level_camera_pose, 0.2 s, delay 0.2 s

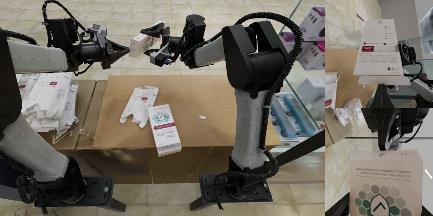R -58 351 547, -99 1 16, -1 -100 2, 77. L -120 344 490, 89 17 42, 25 -96 -14, 0. Camera 555, 1 82 58, 100 -2 0
R485588387401501516499400502077 L470586372589517542525404486000

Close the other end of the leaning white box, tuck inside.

R483588385401501512499400502074 L469586373588517544525404485000
